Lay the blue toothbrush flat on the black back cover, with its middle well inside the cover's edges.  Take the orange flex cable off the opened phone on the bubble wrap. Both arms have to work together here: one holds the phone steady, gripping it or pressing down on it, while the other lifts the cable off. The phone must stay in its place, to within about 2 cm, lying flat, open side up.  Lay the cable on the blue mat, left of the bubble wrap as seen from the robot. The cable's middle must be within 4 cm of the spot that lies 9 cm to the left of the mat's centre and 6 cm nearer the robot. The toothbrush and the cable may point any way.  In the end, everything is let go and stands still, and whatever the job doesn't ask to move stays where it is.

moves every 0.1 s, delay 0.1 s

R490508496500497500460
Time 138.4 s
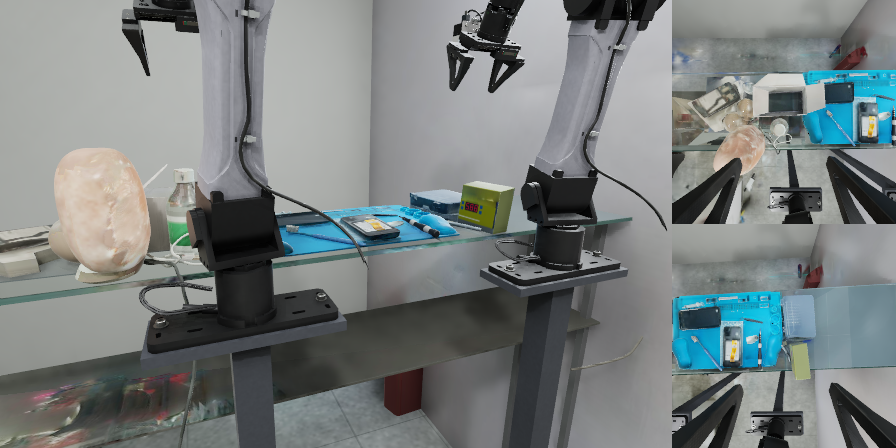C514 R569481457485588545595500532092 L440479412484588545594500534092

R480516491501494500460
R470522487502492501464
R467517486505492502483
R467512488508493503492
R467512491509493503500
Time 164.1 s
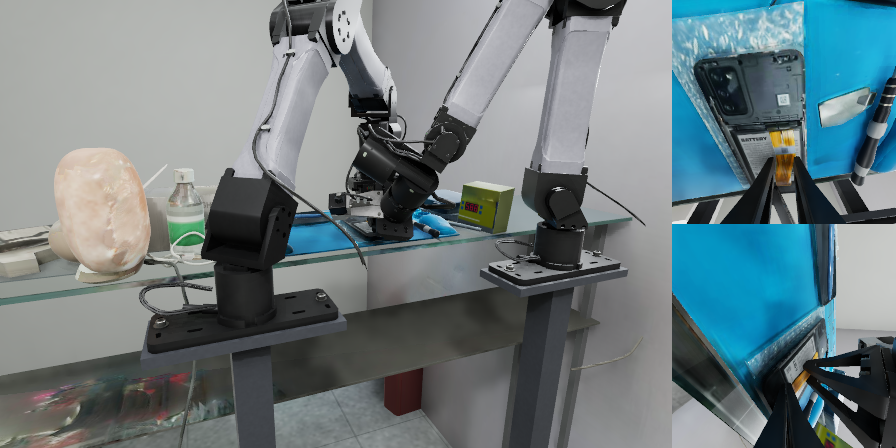C514 R519548430474560576502422562000 L522548443505600501598495519022

R513521492494498492500 L475465500499500502490
R513521492494498492500 L461475494
R513521492494498492500 L448481490499500503490
R514521492494498492500 L458481491
R514521492494498492500 L461480493502502502490
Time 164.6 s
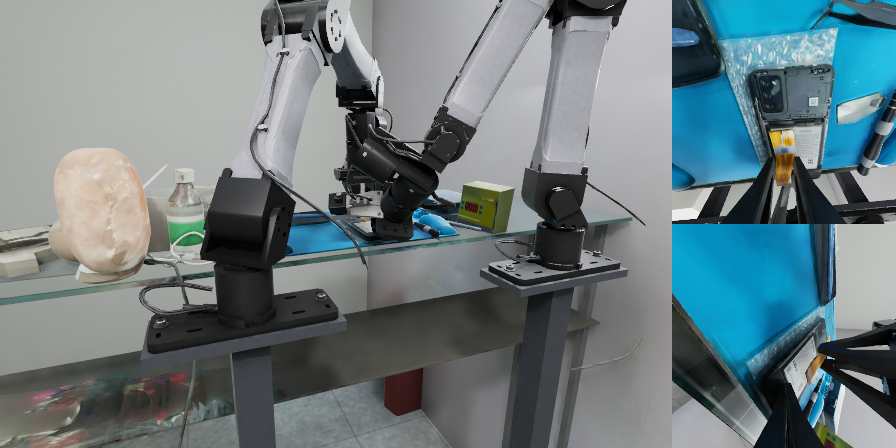C514 R519548430474560576502422562000 L511544442503600497597498523022

R513521492494498492500 L461482494503504502490
R514521492494498491500 L454485492503504502490
R514521492494498491500 L461485496504503502490
R513521491494498492500 L461487499505503502490
R514521492494498492500 L460491500506504502490
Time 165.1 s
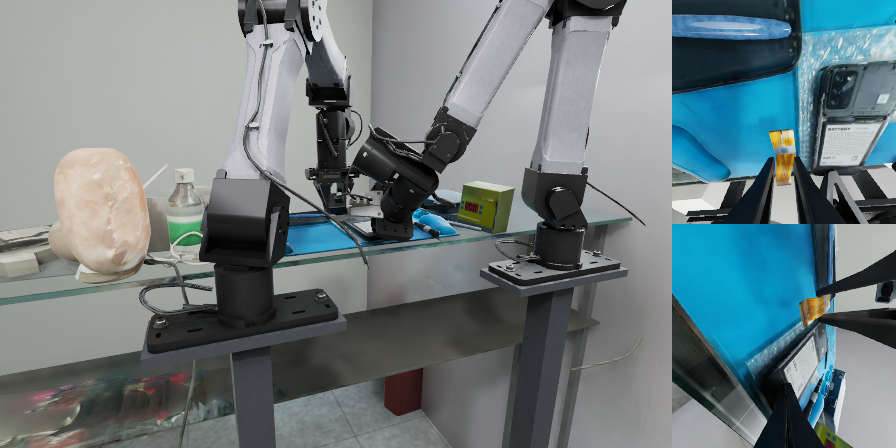C514 R519548430474560576502422562000 L498544439503600494597499523022

R514521492494498491500 L456494498506504503490
R514521492494498491500 L463501501506503503490
R514521492494498491500 L476505505507503503490
R513521492494498491500 L486507507507504503490
R514521492494498491500 L490507508507504503490
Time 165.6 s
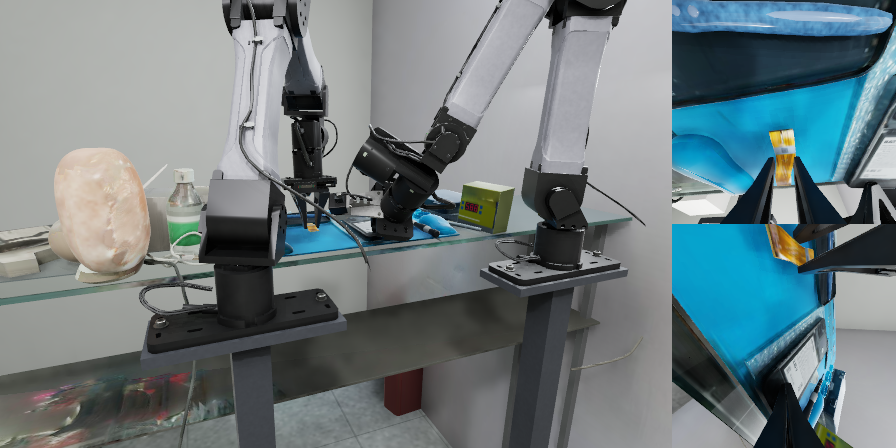C514 R519548430474559576502422562000 L488549436503600493598499522022

R513521492494498491500 L490502508507503503490
R513521492494498491500 L491502507506502503490
R513521491493498491500 L491503506504502503490
R514521491493498491500 L491503506504502503490
R513521492494498492500 L491503505503502504490
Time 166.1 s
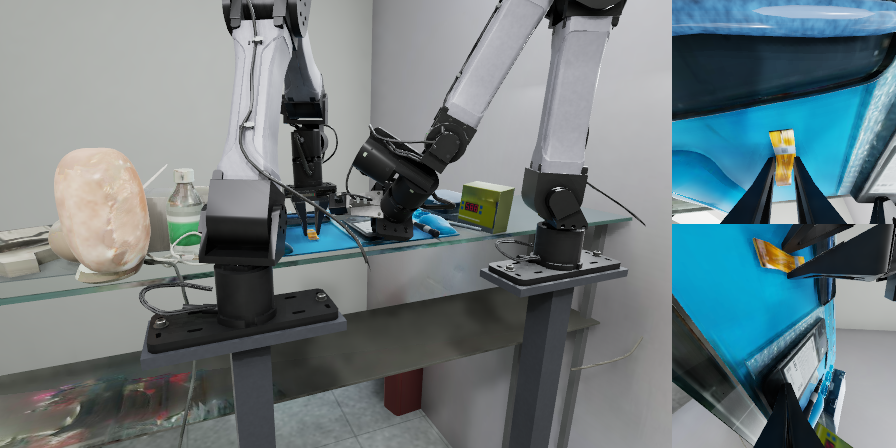C514 R519548430474559576502422562000 L488552438503600497598498521022

R513521492494498492500 L491506502502502504490
R513521492494498492500 L491508501502501504490
R514521491493498491500 L491510500501501504490
R514521491493498491500 L490510500501501504490
R514521492494498491500 L490510500501501504490
R513521492494498492500 L490510500501501504490
R513521492494498492500 L491510500501501504490
R514521491493498491500 L491510500501501504490
R514521491493498491500 L491510499501501504490
R514521492494498491500 L490510500501501504490
R513521492494498492500 L490510500501501504490
R513521492494498492500 L490510500501501504490
R507510495493498491500 L495506500501501504521
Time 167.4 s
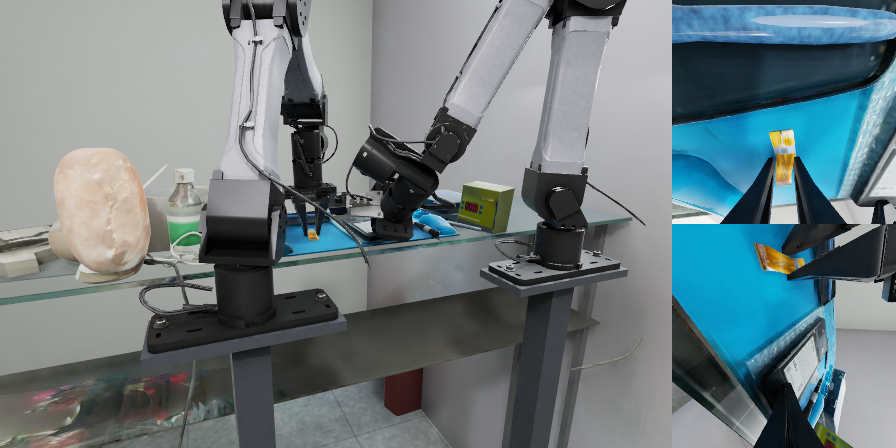C514 R519548430474559576502422562000 L488553438503600498598497521022

R501500499493498491500 L500503500501501504521
R500494499494498492500 L497502500501501505515
R501489498494498494500 L491501499500501505500
R504479497496498496500 L489492500500500505500
R505468498498498497500 L489483500500500505500
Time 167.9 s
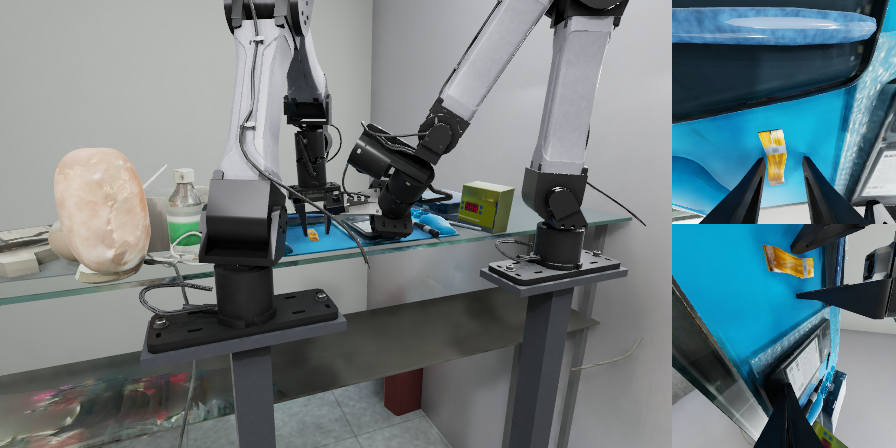C514 R519547429477565572496425566000 L491552438504600499598496520041

R509461500 L489467499500500505500
R515461500 L490452500500501505500
R518471500498499496540 L491447501501501504500
R518480500498499495540 L491450500502500504500
R515487500498499495524 L490456496502500504500
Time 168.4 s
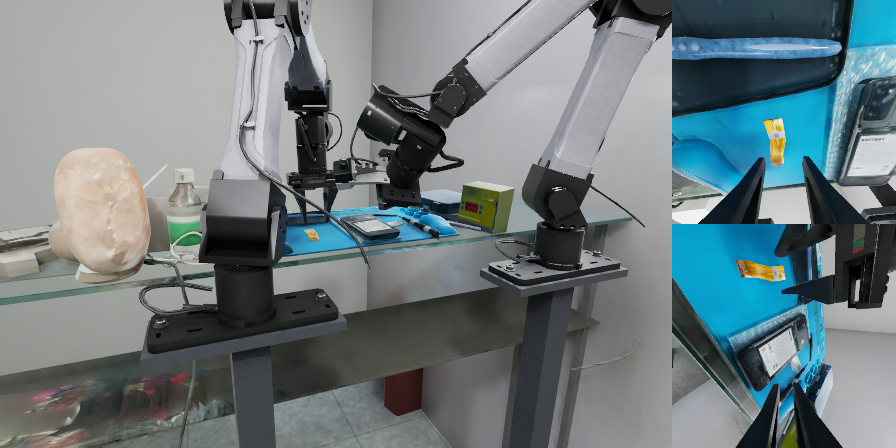C514 R523534429475564573498425566039 L491543440503600498598497520041

R512489500498499496500 L490461495502500504500
R508488500 L490464496502501504500
R505488501 L490466498503501503500
R503488501 L491467499504501503500
R503488501 L491468499504501503500
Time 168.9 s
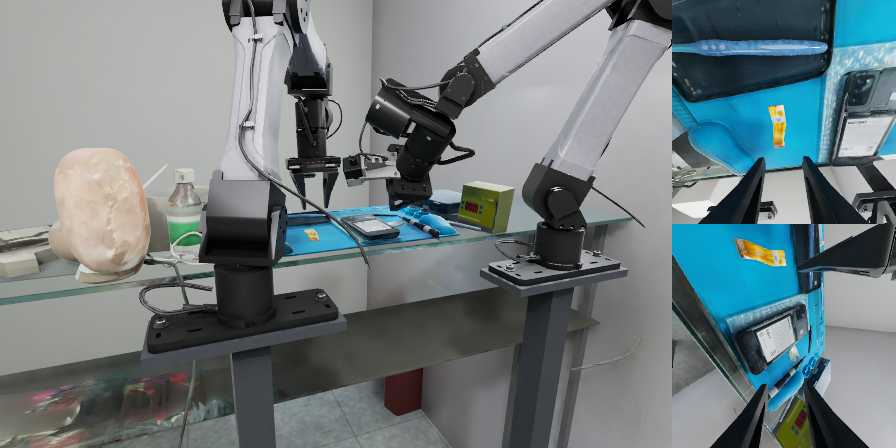C514 R526533429478566572496426567040 L490538438503600495598498520041

R503487501 L492468500504501503500
R503487501 L492467500505501503500
R501488501 L492471500505501503500
R500490501 L491474499504501503500
R499491501 L491476500504501503500
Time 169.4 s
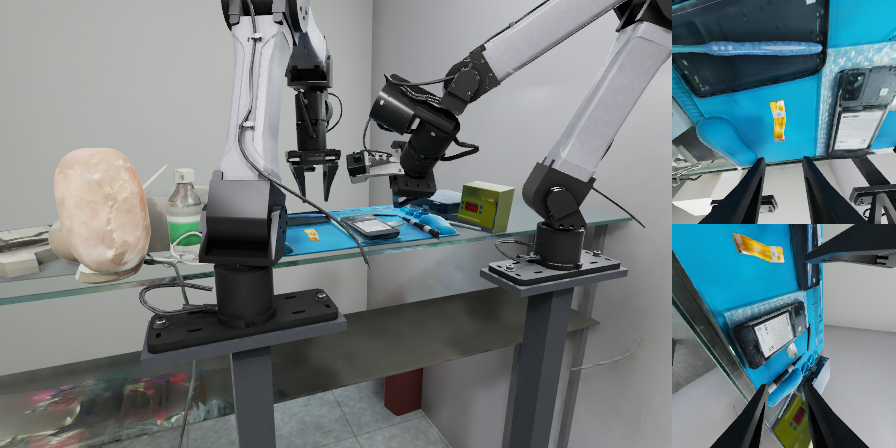C514 R528532429478566572495426567040 L490535438503600495598499520041

R499490501 L491477501505501503500
R498490501 L492478501505501503500
R498490501 L492478501505501503500
R498490501 L492478501505501503500
R498490501 L491478501505501503500
R498491501 L491478501505501503500
R498491501 L492478501505501503500
R498491501 L492478501505501503500
R498491501 L492478501505501503500
R498491501 L491478501505501503500
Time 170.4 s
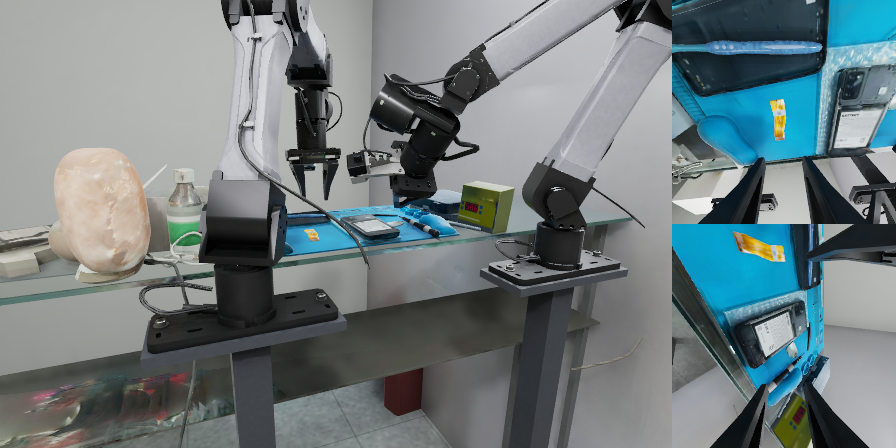C514 R528531429478566571495426567040 L490535438502600495598499520041

R498492501 L491478501505501503500
R499495501 L493481501505501503500
L494484501504501502500
L494486501503501502500
L494487501503501502500
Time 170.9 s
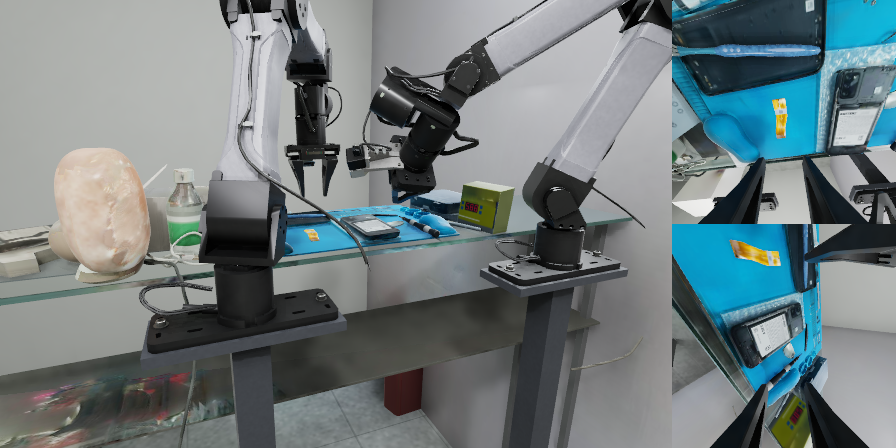C514 R527529429477566571495426567040 L490532438502600497598499520041

L494487501503501502500
L494487501503501502500
L494487501503501502500
L494487501503501502500
L494487501503501502500
L495487501503501502500
L495488501503501502500
L496491501
L497494500
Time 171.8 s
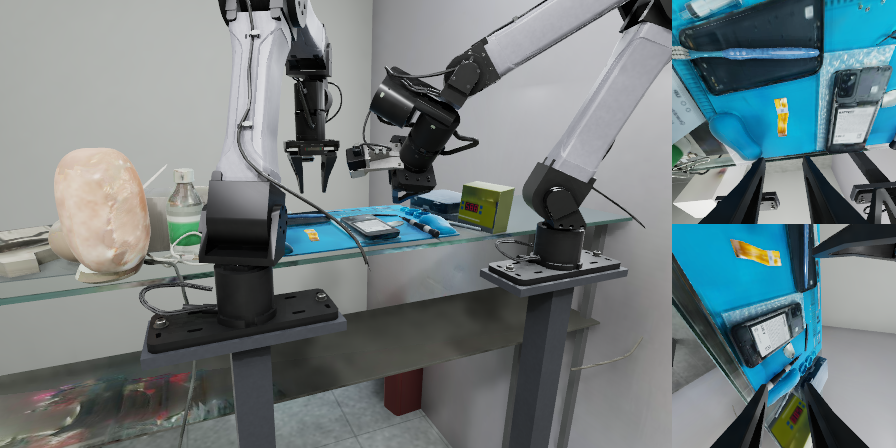C514 R527529429477566571495426567040 L489530438500600498598500520041

L497496500
L497496501
L498496501
L498496501
L498496501
L498496501
L498496501
L498496501
L498497500
L498498500
hold
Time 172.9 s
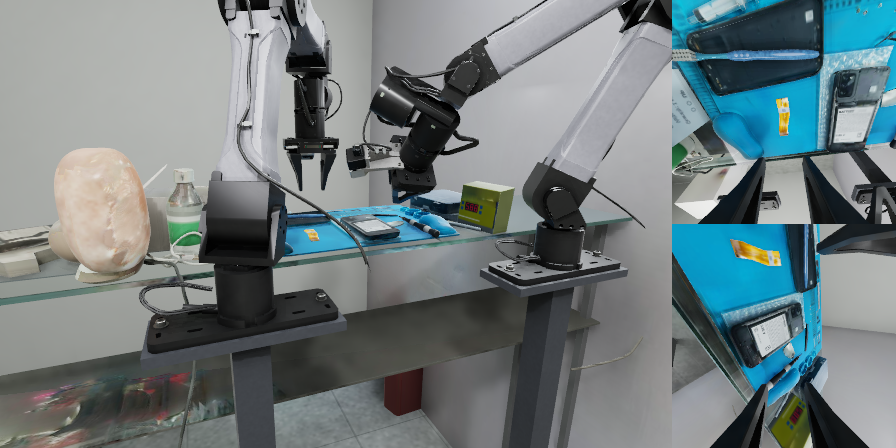C514 R527529429477566571495426567040 L489529438500600499598501519041

hold
hold
hold
hold
hold
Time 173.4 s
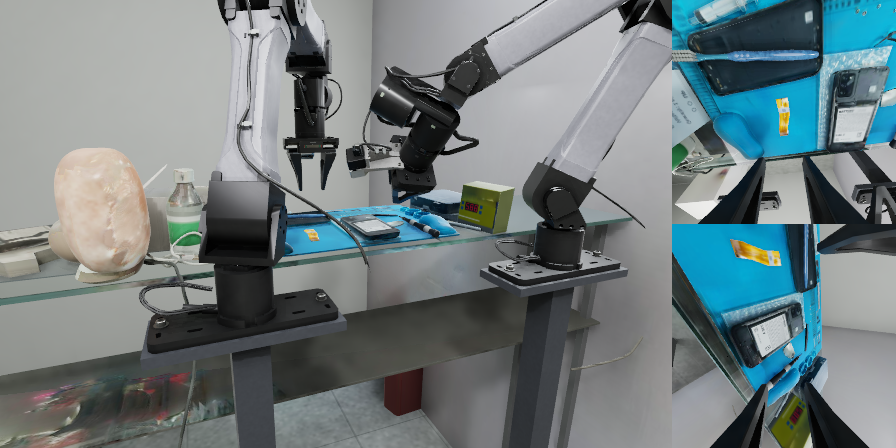C514 R527529429477566571495426567040 L489529438500600499598501519041

done
